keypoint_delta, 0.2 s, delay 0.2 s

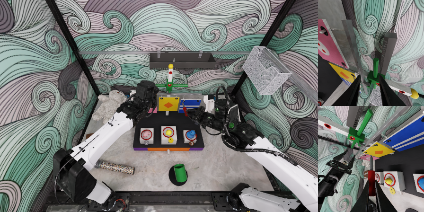R 138 490 379, -62 40 67, 57 82 3, 15. L -31 467 497, 18 38 91, 3 -92 38, 39. Camera 792, 0 76 65, 100 0 0

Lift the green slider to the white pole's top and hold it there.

R429416531513452523483433521 L501493504493492502497485509
